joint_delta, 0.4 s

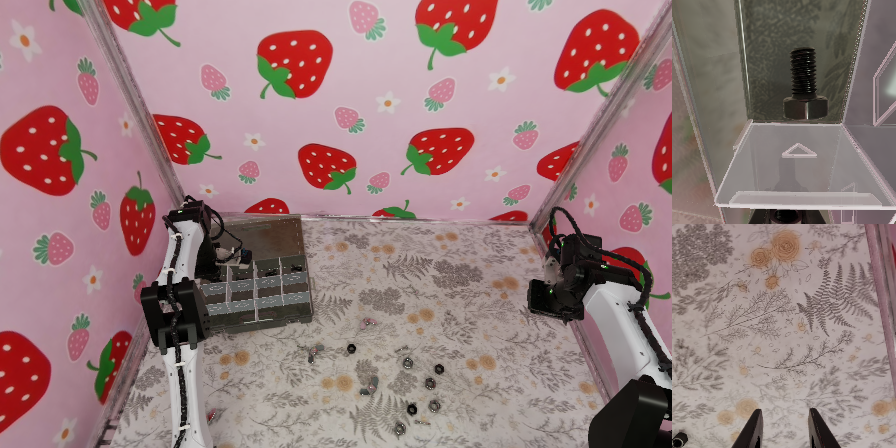R joints -13 94 81 -58 1 0, 357 -394 161, 31 -8 -95, -25 -97 0, 31. L joints 12 151 143 -81 -1 91, 493 414 41, 3 2 -100, -98 -20 -3, 20. Camera -55 53 890, 67 2 -75, 3 -100 0

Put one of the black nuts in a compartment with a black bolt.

L500500501500500500515
